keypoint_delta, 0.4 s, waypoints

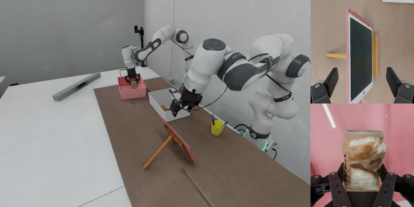R -195 625 1343, 12 99 0, 98 -12 12, 62. L 123 423 598, -17 95 27, 89 3 46, 79. Camera 727, 0 53 85, 100 0 0

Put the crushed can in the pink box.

R492548500535494511455505502 L500500500504500502496499498
